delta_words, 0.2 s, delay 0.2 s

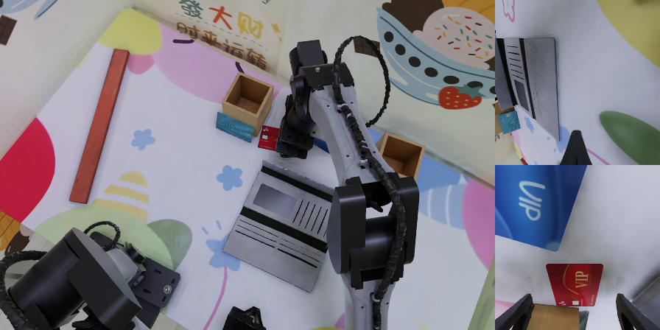R 87 781 321, -17 98 4, -21 0 -98, 81. L 12 763 -28, 33 77 55, -30 63 -71, 0. Camera 811, 0 95 31, 100 0 0

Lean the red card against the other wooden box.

R down 19 tipaway 0 close 1 L right 0
